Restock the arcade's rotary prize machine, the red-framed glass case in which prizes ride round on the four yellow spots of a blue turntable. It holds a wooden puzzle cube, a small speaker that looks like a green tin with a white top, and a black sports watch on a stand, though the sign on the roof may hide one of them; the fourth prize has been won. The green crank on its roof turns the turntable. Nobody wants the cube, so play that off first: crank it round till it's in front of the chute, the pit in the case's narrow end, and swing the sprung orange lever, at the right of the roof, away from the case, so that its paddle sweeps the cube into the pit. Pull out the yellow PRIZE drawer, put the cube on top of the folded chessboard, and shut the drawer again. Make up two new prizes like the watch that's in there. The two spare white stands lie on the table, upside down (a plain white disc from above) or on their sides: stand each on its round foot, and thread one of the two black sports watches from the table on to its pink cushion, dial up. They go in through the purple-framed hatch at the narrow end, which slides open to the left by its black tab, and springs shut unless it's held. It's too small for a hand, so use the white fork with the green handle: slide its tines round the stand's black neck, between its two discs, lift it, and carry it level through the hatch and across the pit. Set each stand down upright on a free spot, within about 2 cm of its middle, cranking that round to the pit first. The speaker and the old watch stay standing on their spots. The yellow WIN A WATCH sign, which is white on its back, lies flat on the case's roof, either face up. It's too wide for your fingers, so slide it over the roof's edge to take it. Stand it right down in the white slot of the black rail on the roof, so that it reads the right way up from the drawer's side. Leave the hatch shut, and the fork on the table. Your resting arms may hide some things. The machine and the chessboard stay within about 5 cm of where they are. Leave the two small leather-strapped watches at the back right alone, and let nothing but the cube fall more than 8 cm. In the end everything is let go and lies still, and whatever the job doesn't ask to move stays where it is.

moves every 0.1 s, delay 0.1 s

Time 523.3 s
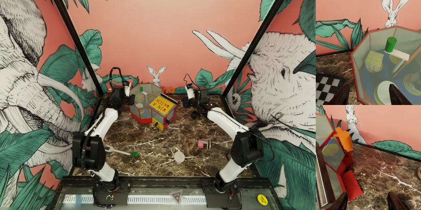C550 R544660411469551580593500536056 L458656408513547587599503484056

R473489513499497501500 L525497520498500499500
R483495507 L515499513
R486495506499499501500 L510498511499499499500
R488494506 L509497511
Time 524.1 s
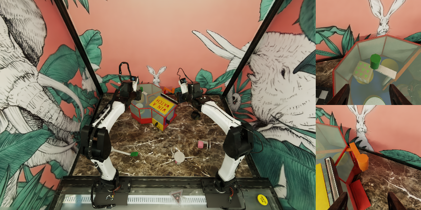C550 R535656415465551579592501540056 L466655414515548587598502482056

R490494506500500501500 L509498509500500499500
R490494506 L509498509
R492495505 L507498508
R494497503 L506499506
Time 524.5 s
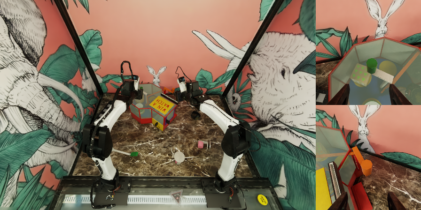C550 R533655417464550579591501540056 L468654416516548587598502481056

R496498502 L504499505
R497499502 L503500504
R497499502 L503499504
R497498502 L503500504
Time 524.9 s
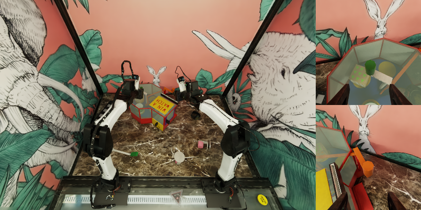C550 R532655417464550579591501540056 L469654416516548587598502481056

R497498502 L503500504
R498499501 L502500503
hold
hold
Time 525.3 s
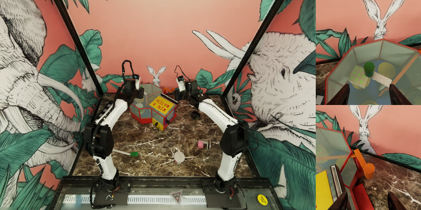C550 R532654417465550579592502540056 L469654417515548586598501482056

hold
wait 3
L502505509
L505511518501500499500
L507518526
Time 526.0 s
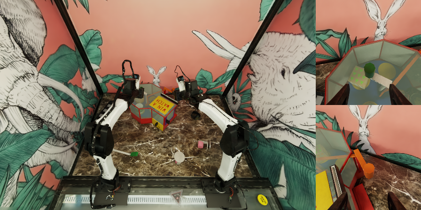C550 R532654418465550579592502540056 L470656420515548586598501482056

L507521529
L506513526501500499500
L505503521
L504496515504501499500
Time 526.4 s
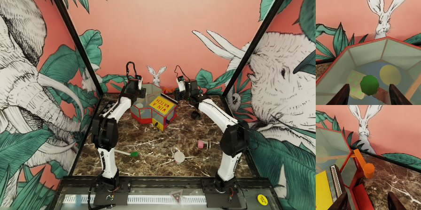C550 R532654418465550579592502540056 L472664428515550585598501482056

L503495510504501499500
L502497507503501499500
L502498505
L501497504
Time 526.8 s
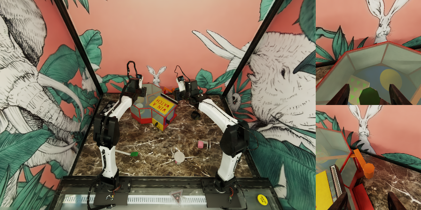C550 R532654418465550579592502540056 L472664429515550586598501482056

L501496503
L501495503502501500460
L501496503502500500460
L500498502501500500475
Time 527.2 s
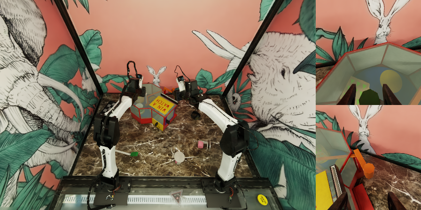C550 R532654418465550579592502540056 L472663430515549586598501482021

L500499501501500500491
L500498501501500500491
L500499501501500500491
L497498498
L495497494502500500490
L493497487
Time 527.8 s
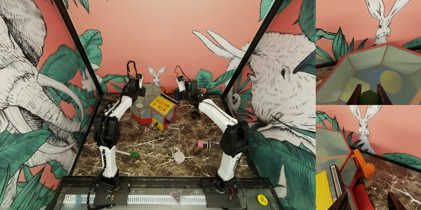C550 R532654418465550579592502540056 L472663430515548586598501482022

L493498479
L495498471
L497499465
L500499465496502501490
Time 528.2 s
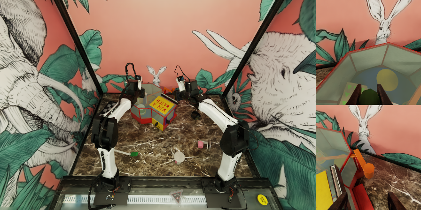C550 R532654418465550579592502540056 L470663426515545588599500484022

L507500465496503501490
L514500467496505501490
L519500467496506501490
R497505509501499500500 L526500469496508501490
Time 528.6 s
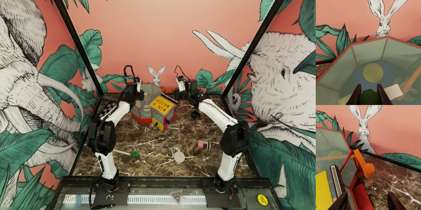C550 R532654418465550579592502540056 L470663421514545588599500484022

R493510518 L531500471497509501490
R490515526 L538500474497511501490
R490511529 L542500476497513501490
R493500522504500502500 L542500478497514501490
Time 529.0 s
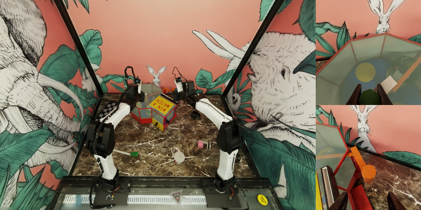C550 R529663423466554577592502540055 L471663418512546588599501486021

R494492518505500502500 L549500481497516500490
R496489514505499502500 L554500483497518500490
R496490513504499502500 L556500484497519500490
R497492511503499501500 L558500487498520500490
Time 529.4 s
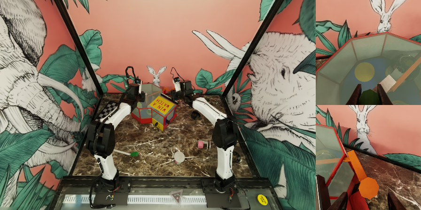C550 R528664427465552578592502540055 L471663418510548587599501488021

R498492510503500501500 L560500490499520500490
R499492508503500501500 L562500493500521499490
R500492506 L562499493501521499490
R500492505 L564499495502522498490
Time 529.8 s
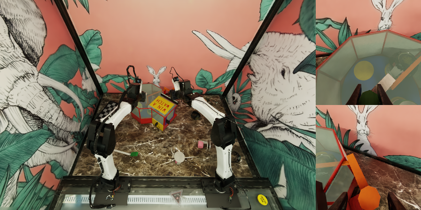C550 R527665429465552578592502540055 L471663418508550586599502489022

R500492505 L566498497503522498490
R500492505 L568498499503523497490
R500492505 L568498498503523497490
R501493504 L568498495503524497490
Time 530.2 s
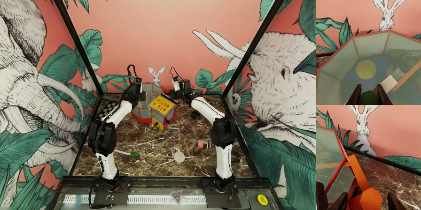C550 R526664429465551579592502540055 L471663420506551586600503491022

R501494502 L568498492503525497490
R501496501501499500460 L568498491503525497490
R500497500501499500460 L568498491503525497490
R500497500501499500473 L568498491503525497490
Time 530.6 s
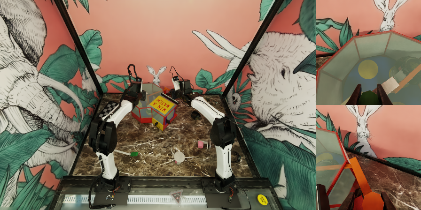C550 R528663430465550579592501540021 L471663420506551586600503491022

R496497498501499501489 L568498490503525497490
R496497499501499501489 L568498490503525497490
R497497499501499501489 L568498490503525497490
R497497499 L568498490503525497490
R497497499 L568498490503525497490
R497497499 L568498490503525497490
R497497499 L568498490503525497490
R497497499 L568498490503525497490
R497497499 L568498490503525497490
R497497499 L568498490503525497490
R497497499 L568498490503525497490
R497498499 L568498490503525497490
R497498499 L568498490503525497490
R497498499 L568498490503525497490
R497498499 L568498490503525497490
R497498499 L568498490503525497490
R500500500500500500490 L500500500500500500490
hold
L503500500
L504500499
L504500499500501500514
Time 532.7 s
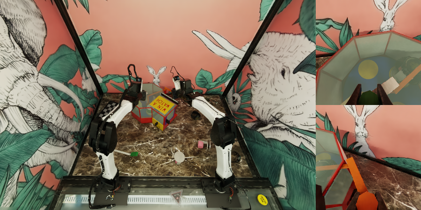C550 R528663430465550579592501540022 L471663420506551586600503491022

L504500499500501500507
L504500499
L503501498
L501502498
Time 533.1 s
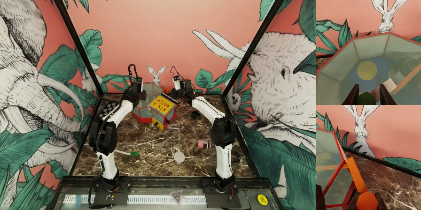C550 R528663430465550579592501540022 L472663420507550586600503491028

L501502498
L501502498
L502501496501501499500
L504500493502501498500
L507500489502501498500
L509500484
L512497480
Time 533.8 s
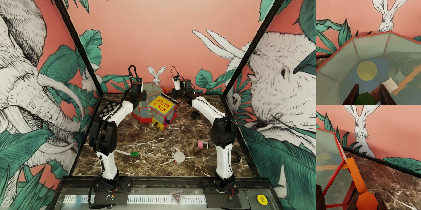C550 R528663430465550579592501540022 L472664420506548587600503492028

L516495477
L519496477
L520496477500502498500
L521496480500500498500
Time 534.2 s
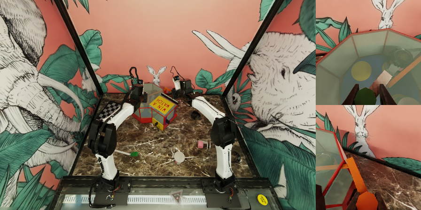C550 R528663430465550579592501540022 L475664416504548587600503493028

L520497483500498498500
L520497487500495498500
L519497489500493498500
L518497494500491498500
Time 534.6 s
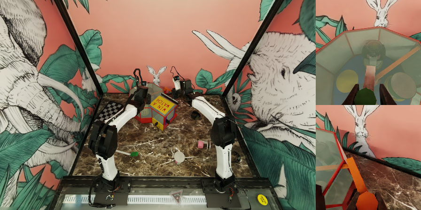C550 R528663430465550579592501540022 L481664413501548588600503497028

L516497498500490499500
L511499501500492499500
L509499502500493499500
L507499501499493499500
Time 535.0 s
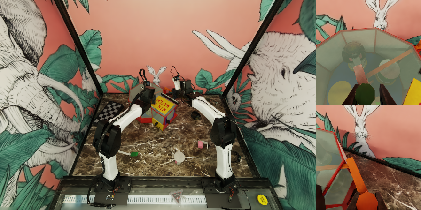C550 R528663430465550579592501540022 L486663414495548588600503504028

L507500501499494499500
L508499502500496498500
L508499502501497498500
L509498503501497498500
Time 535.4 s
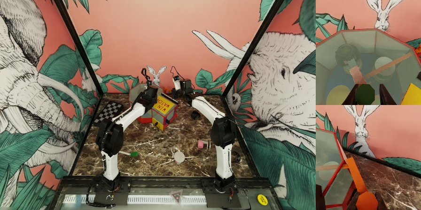C550 R528663430465550579592501540022 L487663415492548587600503508028

L510498503501498498500
L508498502
L506498500
L505498499
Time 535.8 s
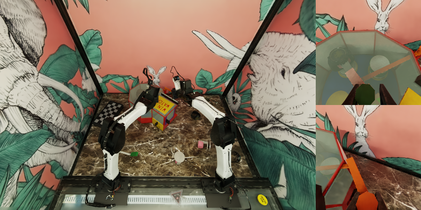C550 R528663430465550579592501540022 L488663416490548587600503510028

L505498499
L505498499
L505498499
L504498499
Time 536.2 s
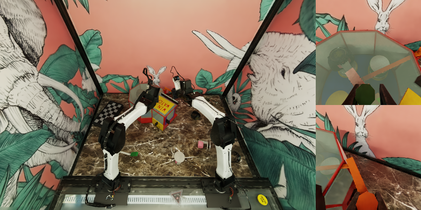C550 R528663430465550579592501540022 L488663416489548587599502511028

L504498499
L504498499
L503498499
L503498499
L503498499
L503499499
L503499499
L503499499
L503499499
L503499499
L503499499
L503499499
L503499500
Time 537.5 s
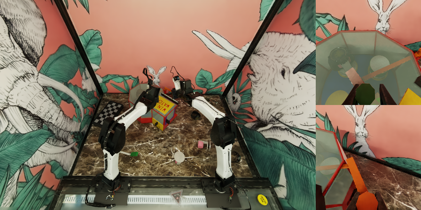C550 R528663430465550579592501540022 L488663416489548587599502511028

L502499500
hold
hold
R503499503500501500490
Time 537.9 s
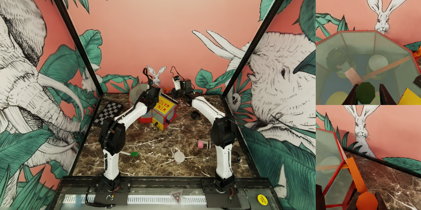C550 R528663430465550579592501540022 L488663416490548587599502511028

R506497507499502500490
R508498512
R511497516499503500490
R512498521500504500490
R512498524501504501490
R511498525501504501490 L501499500500500500526
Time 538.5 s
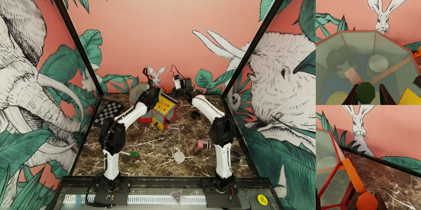C550 R530664434468553578593501538022 L489663416490548587599501510034

R509498526501504501490 L501499500500500500526
R506499526501503501490 L496500500500499500515
R504500525501503501490 L489500502500497501500
R501497525503502501490 L490500502500497501500
